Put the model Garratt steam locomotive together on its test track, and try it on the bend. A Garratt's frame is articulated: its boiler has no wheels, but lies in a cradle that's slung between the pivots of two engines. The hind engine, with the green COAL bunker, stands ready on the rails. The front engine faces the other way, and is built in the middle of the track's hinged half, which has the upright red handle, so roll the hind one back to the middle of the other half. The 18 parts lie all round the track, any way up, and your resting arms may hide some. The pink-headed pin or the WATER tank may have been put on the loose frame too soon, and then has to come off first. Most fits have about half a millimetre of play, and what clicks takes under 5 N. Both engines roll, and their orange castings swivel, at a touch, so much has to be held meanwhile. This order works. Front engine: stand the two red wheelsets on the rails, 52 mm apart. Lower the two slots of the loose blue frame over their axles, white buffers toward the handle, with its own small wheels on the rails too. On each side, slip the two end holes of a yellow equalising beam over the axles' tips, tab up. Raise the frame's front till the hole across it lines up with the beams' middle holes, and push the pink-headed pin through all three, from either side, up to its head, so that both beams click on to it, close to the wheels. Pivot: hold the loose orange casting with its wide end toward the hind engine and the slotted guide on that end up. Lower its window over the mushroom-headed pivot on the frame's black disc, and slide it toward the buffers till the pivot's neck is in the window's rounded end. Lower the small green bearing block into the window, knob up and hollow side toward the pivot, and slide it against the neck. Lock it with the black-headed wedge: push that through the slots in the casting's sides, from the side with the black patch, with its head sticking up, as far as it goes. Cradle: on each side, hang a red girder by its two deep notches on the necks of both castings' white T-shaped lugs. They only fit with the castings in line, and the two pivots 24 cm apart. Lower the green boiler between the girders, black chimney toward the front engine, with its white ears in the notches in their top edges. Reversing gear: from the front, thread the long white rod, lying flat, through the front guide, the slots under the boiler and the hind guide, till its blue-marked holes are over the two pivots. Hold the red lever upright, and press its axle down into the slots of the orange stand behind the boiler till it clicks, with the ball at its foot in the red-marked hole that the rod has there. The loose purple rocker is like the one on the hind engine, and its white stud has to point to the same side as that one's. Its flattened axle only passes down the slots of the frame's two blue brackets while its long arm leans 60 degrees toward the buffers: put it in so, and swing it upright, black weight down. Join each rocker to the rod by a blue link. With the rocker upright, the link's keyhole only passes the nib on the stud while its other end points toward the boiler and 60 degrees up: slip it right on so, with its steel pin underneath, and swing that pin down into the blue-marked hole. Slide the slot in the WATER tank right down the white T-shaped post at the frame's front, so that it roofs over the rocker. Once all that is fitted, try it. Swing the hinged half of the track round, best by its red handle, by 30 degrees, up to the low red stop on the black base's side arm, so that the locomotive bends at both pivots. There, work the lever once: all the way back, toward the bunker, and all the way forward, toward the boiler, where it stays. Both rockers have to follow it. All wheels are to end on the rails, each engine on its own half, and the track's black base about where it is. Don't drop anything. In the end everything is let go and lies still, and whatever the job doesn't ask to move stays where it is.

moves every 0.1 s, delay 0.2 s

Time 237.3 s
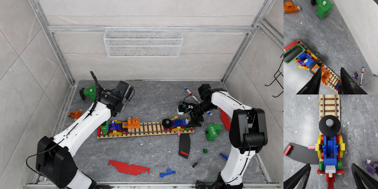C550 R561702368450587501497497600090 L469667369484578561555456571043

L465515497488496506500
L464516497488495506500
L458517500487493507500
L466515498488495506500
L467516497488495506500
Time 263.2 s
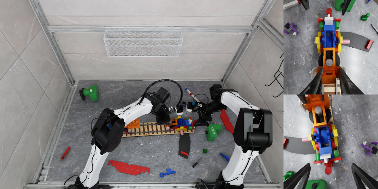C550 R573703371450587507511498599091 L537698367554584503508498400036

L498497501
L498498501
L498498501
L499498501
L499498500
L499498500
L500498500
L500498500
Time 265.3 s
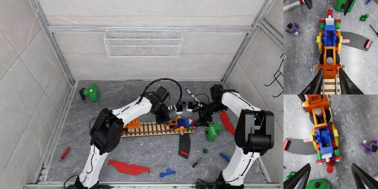C550 R574701368451587509519500598091 L536695367555584504509499400036

R508501480496527497500 L487484498
R508504481496527496500 L489487497
R508505481496528496500 L493489497
R508505483496528496500 L495490498
R509506483496528496500 L497492499
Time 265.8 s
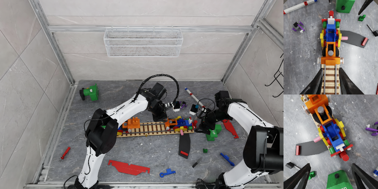C550 R576699358459589519548503588091 L531689367554584505510499401036

R509507483497529496500 L499493500
R508508484497527497500 L500493501
R507508486497524497500 L501493501
R508508487497525497500 L501492501
R508510484497526496500 L501492501
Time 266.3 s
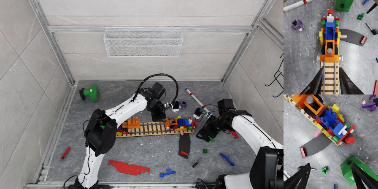C550 R580699350471592526574505567091 L530689366553585504510498401036

R508510481497527496500 L502494501
R509510481497528496500 L501496499
R510511482497529496500 L501499498
R510513481496529496500
R511514480496529496500
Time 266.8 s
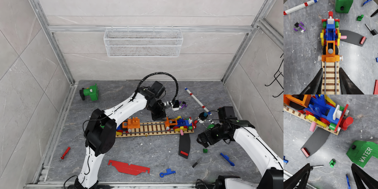C550 R583700341483594529591504541091 L530687367554584504509499400036

R511514481496527496500
R509512485496522496500
R508512487497519496500
R507512489497516497500
R507513490497514497500
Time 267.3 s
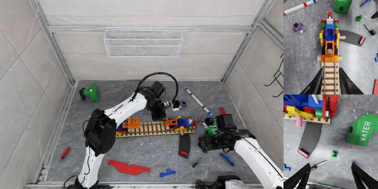C550 R586703334495596529599501514091 L530687367554584503508498400036

R506512491498512497500
R505511493498510497500
R505511493499509497500
R505511494499509497500
R504511495499508497500
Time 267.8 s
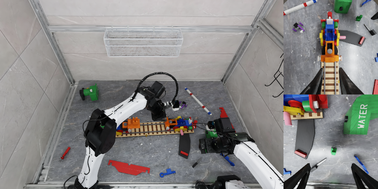C550 R587705331500596527600500500091 L530687367554584503508498400036

R504509497499505498500
R503507499500503498500
R503506500
R503506500
R503506500
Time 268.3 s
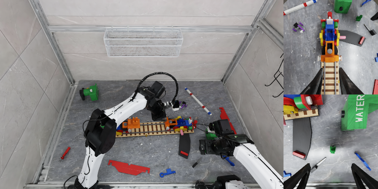C550 R588706329502596526600500494091 L530687367554584503508498400036

R502505501
R501503503
R500501505
R500500504
R500500502
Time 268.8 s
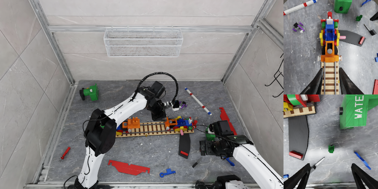C550 R589708329504597526600498493091 L530687367554584503508498400036

hold
hold
hold
hold
R500501501500501500460
R500502503500502500460
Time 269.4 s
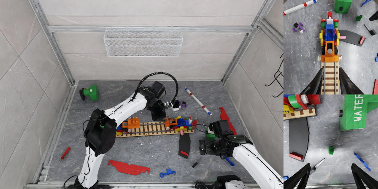C550 R589708329504596526600498493091 L530687367554584503508498400036

R501504504499503500460
R501505505499504500478
R501506505499504501488
R501506505499505501500
R501506505499504501500
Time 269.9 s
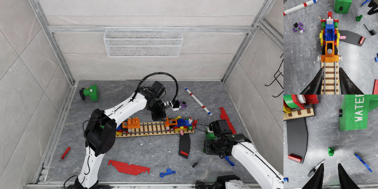C550 R589710330504597525600498491031 L530687367554584503508498400036

R500506505499503501500
R500509506
R500512506
R500512505
R501510505
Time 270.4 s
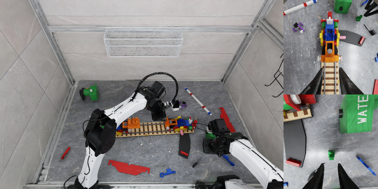C550 R589713332505597523599498489031 L530687367554584503508498400036

R501508506
R501508505
R501508504
R501507501500501500500
R501506499499501500500
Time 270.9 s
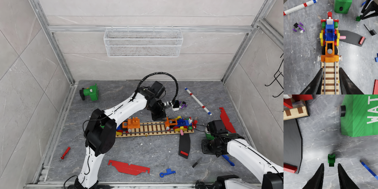C550 R589717333505597523599498488031 L530687367554584503508499400036

R501504499
R501502500
hold
hold
R500501500499501500477
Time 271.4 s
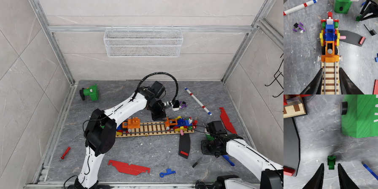C550 R589719332505597522599498488031 L530687367554584503508499400036

R500501499499501500477
R500500500500501500489
hold
hold
hold
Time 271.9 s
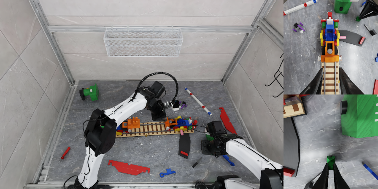C550 R589719332505597522599498487012 L530687367554584503508499400036

R500498500 L496499502500498500500
R500496500 L492497504500497500500
R500490500 L478492508499492501500
R500485500 L466489512498488502500
R500484500 L467492510497488503500
R498476505501497500490 L463494509496487504500
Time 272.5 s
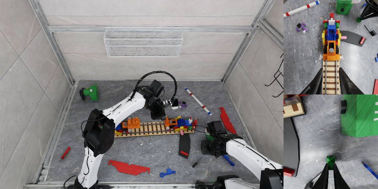C550 R589719331505598521599497487012 L527684369555583507513500401036

R495470507501494500490 L461497506495486505500
R495473507501494500490 L467502501494489505500
R491472509501488500490 L464500504494487505500
R487472509500483500490 L462498505494486505500
R487475509500484500490 L466501503494488506500
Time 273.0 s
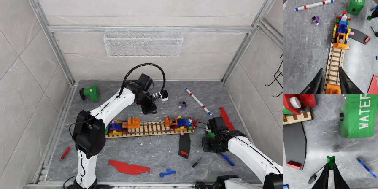C550 R588711334505597522599497490011 L515677374554583516528500404036

R484476512501480501490 L471503501494490505500
R481478511500477501490 L479505498495493505500
R477477514500473501490 L486507496495495504500
R475476517500471502490 L490507496496497504500
R475477518501470502490 L492507496496498503500
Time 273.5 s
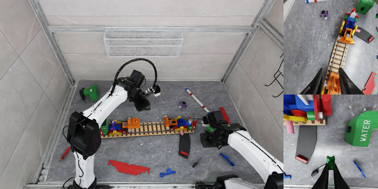C550 R583703339501597524599496512011 L506675376550584519538499407036

R475479516500469502490 L493507496496498503500
R474480516501469502490 L493507496497498503500
R474481516501469502490 L494506497497498503500
R474482516501469502490 L495506497497498502500
R473483515501469502490 L496505497
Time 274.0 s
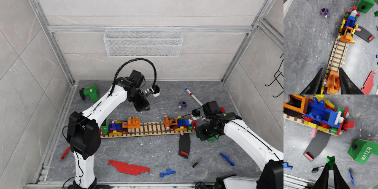C550 R575697346494597523590495544011 L505675375549585519539498408036

R473483515501469503490 L497504498
R473484515501468503490 L498504499
R474485515501468503490 L499503499
R473486514501468503490
R473488513500468503490
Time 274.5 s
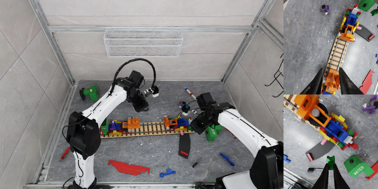C550 R567694354487597521570494571012 L504676375547586517540496409036

R473489512500469503490
R473490512500469503490
R473491512500469503490
R473492512500468503490
R473494511500468503490
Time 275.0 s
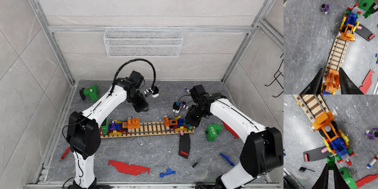C550 R558692361481597516542494590012 L504676375547586517540496409036

R475498509500470503490
R477500506499473503490
R480500504499477503490
R484501501498481504490
R486500499498485504490
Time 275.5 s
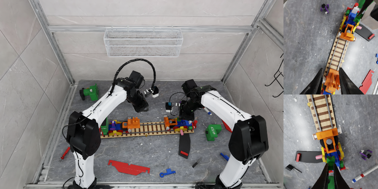C550 R551694367477597510512492599012 L504676375547586517540496409036

R488501498498488504490
R488501498498489504490
R488500498499491504490
R489499499499492504490
R490499499499494504490
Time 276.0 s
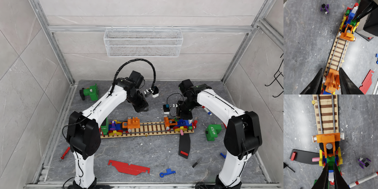C550 R549697367477597506501493600012 L504676375547586517540496409036

R490499500499495505490
R491497500499496505490
R491496499499496505490
R491496498499497504490
R492496498499497504490
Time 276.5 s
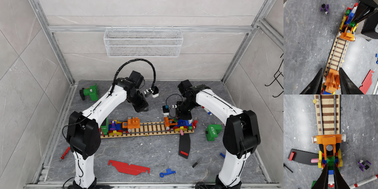C550 R549698367476597506498493600012 L504676375547586517540496409036

R492496498499497504490
R493496498499497504490
R494496499499498503490
R497498498
R499499498
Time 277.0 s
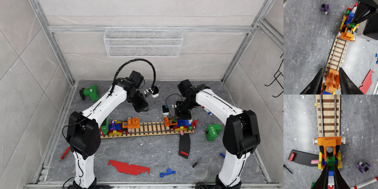C550 R547697367473596506496493600012 L504676375547586517540496409036

R501500497
R501500498
hold
hold
hold
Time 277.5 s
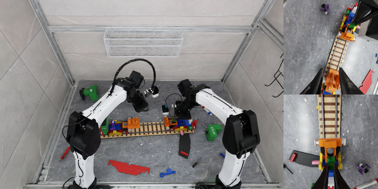C550 R546696367472596504496494600012 L504676375547586517540496409036

hold
R500502501501500498490
R500503500501500496490
R500505500501500494490
R501506501501500491490
R504505503501501492490
R506503503501502494490
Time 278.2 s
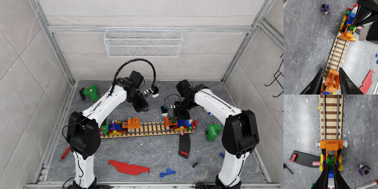C550 R545697366474597503493495600012 L504676375547586517540496409036

R508502502501502495490
R507501502501503496490
R507501502501503496490
R505501502501502497490
R504500501
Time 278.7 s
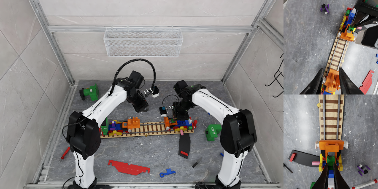C550 R545698366478598504493494600012 L504676375547586517540496409036

R502500500
hold
hold
hold
hold
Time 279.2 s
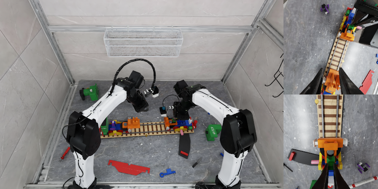C550 R546698367480598505494494600012 L504676375547586517540496409036

R499500501500500504490
R498500502501500508490
R498501501500500509490
R498503500500500510490
R498503500500499507490
R496504499499498505490
R497504499499497503490
R497507499498498503490
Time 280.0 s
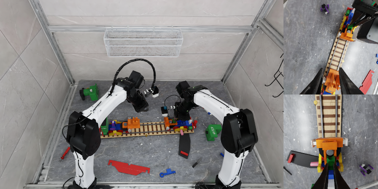C550 R547700367476597504496495600012 L504676375547586517540496409036

R497510499497498502490
R497511499497498502490
R497511499497498502490
R497508499498498502490
R498505500499498502490
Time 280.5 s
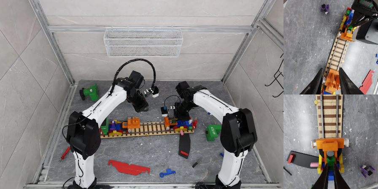C550 R547701367476597502496497600012 L504676375547586517540496409036

R498505500499498502490
R497505500499498502490
R498505500499498502490
R498504500
R498503500
R498501499
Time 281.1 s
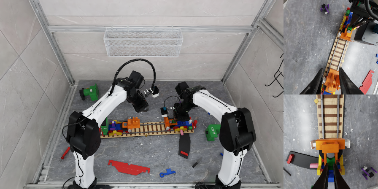C550 R546702367475597501495497600012 L504676375547586517540496409036

hold
hold
hold
hold
R502502500
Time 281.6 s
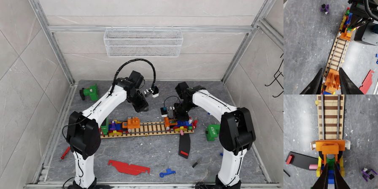C550 R546703367474597501494497600012 L504676375547586517540496409036

R503503501
R503502501
R503502501
R502502500
R502502500
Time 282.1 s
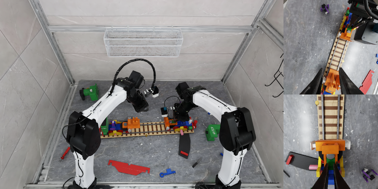C550 R546703367473596501494498600012 L504676375547586517540496409036

R502502500
R502502501
R502502500
R502502500
R502502500
R502502500
R502502500
R502502500
R502502500
R502502500
R502502500
R500501500
R498501499
R498502499
R497502499
R496502499
R495501499
R496501500
R496501500
R495501500
R494502500
R494502500
R494501500
R495501500
R495502500
R496501500
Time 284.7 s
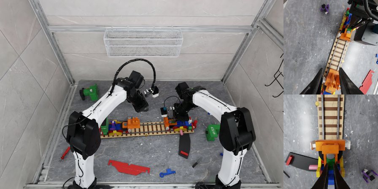C550 R545703367473596501494498600012 L504676375547586517540496409036

R497501500
R498502500
R498501500
R499501500
hold
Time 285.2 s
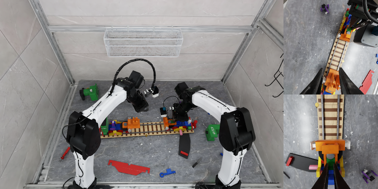C550 R545703367473596501494497600012 L504676375547586517540496409036

hold
R498501500
R497501500
R496502500
R495502500
R495502500
R495502500
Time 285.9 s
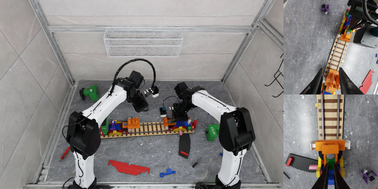C550 R544703367473596501494497600012 L504676375547586517540496409036

R495501500
R496501500
R495502500
R495503499
R495502500
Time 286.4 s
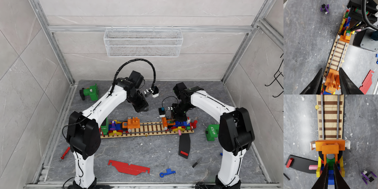C550 R543703367473596502494497600012 L504676375547586517540496409036

R496502500
R497502500
R498502500
R499502500
R499502500
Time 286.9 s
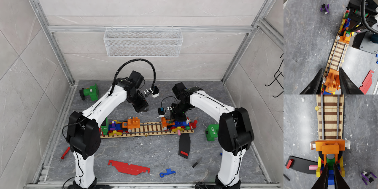C550 R542703367473596502494496600012 L504676375547586517540496409036

R499502500
R498502500
R498502500
R499502500
R497502500
R496502499
R494502499
R493503499
R493503499
R494502499
R495502499
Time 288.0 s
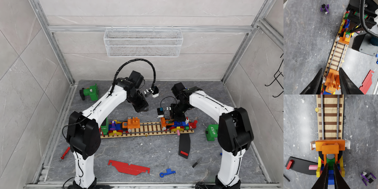C550 R541703366473596502494496600012 L504676375547586517540496409036

R495502499
R495503499
R494504499
R495504499
R496503499
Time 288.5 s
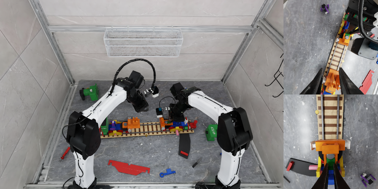C550 R539703366473596502494496600012 L504676375547586517540496409036

R497503499
R498503499
R498503499
R498503499
R498503499
